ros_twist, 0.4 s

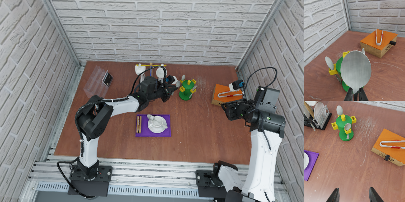R 250 -309 294, 68 21 -70, 29 -96 -1, 40. L 412 -97 189, 50 -83 -26, -87 -48 -14, 9. Camera -150 -5 932, 54 3 -84, 4 -100 -1

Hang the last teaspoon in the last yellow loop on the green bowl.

right_twist: {linear: {x: 0.000, y: 0.000, z: 0.000}, angular: {x: 0.00, y: 0.00, z: 0.00}}
right_gripper: {position: 0.040}
left_twist: {linear: {x: 0.060, y: -0.084, z: -0.022}, angular: {x: -0.34, y: 0.01, z: 0.23}}
left_gripper: {position: 0.000}
